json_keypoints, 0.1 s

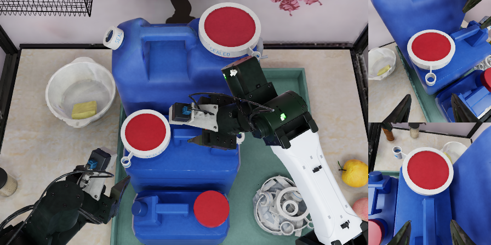R 315 -22 347, 16 65 -74, 98 -2 19, 53. L 223 143 320, 73 -42 -54, -50 -87 -1, 56. Camera -2 -2 1076, 41 0 -91, 0 -100 0
{"right": {"points": [296.0, -100.3, 435.9, 278.9, -21.5, 339.7, 350.7, -23.4, 353.3]}, "left": {"points": [135.0, 192.9, 384.5, 204.0, 109.6, 320.0, 242.1, 175.9, 320.5]}}

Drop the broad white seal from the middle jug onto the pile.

{"right": {"points": [304.7, -90.6, 421.1, 286.3, -14.5, 323.2, 357.6, -15.3, 335.9]}, "left": {"points": [133.4, 196.3, 382.8, 203.0, 112.0, 320.6, 241.4, 177.1, 321.1]}}
